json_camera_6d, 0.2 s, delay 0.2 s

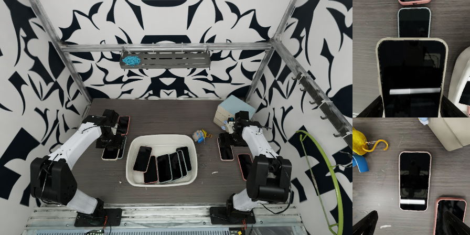R 284 138 893, -4 41 91, 100 -1 5, 90. L -327 148 853, -15 51 85, 99 7 13, 74. Camera 885, 0 -63 -78
{"right": {"position": [0.284, 0.138, 0.893], "rotation": [-0.026, -0.914, 0.406, 0.999, -0.006, 0.050], "gripper": 0.090}, "left": {"position": [-0.327, 0.148, 0.853], "rotation": [-0.008, -0.856, 0.517, 0.989, 0.068, 0.129], "gripper": 0.074}}

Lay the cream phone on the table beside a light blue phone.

{"right": {"position": [0.285, 0.132, 0.886], "rotation": [-0.019, -0.922, 0.386, 0.999, -0.004, 0.039], "gripper": 0.091}, "left": {"position": [-0.371, 0.131, 0.876], "rotation": [0.006, -0.885, 0.466, 0.998, 0.033, 0.050], "gripper": 0.060}}
